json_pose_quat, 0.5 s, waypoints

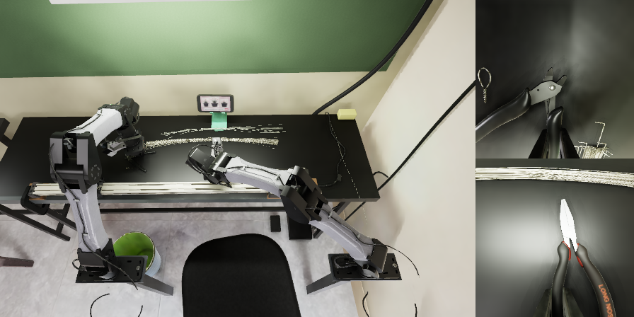R 357 66 14, 60 1 -80, 4 -100 1, 12. L 426 380 13, 2 0 -100, 97 25 2, 12. Camera -141 -15 909, 51 1 -86, -1 -100 -2
{"right": {"position": [0.357, 0.066, 0.014], "rotation": [0.000, 0.949, 0.020, 0.315], "gripper": 0.012}, "left": {"position": [0.426, 0.380, 0.013], "rotation": [0.009, 0.611, 0.791, 0.007], "gripper": 0.012}}

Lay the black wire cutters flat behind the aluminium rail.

{"right": {"position": [0.355, 0.065, 0.012], "rotation": [0.001, 0.952, 0.019, 0.305], "gripper": 0.000}, "left": {"position": [0.427, 0.398, 0.085], "rotation": [-0.004, 0.651, 0.759, -0.002], "gripper": 0.001}}
